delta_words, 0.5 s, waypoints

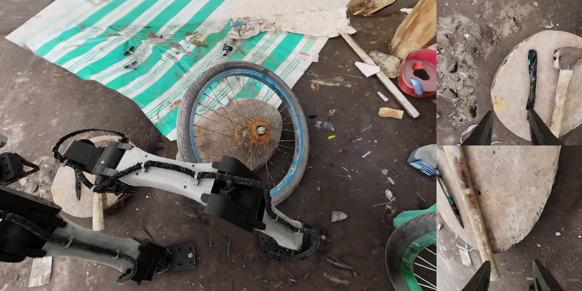R -315 584 165, -43 90 5, 90 43 8, 45. L -566 543 197, 5 93 36, 91 -19 38, 39. Camera 711, -3 90 44, 100 4 0

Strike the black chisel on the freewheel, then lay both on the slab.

R left 4 up 43 away 1 tipaway 5 ccw 4 tipleft 7 open 1 L open 1
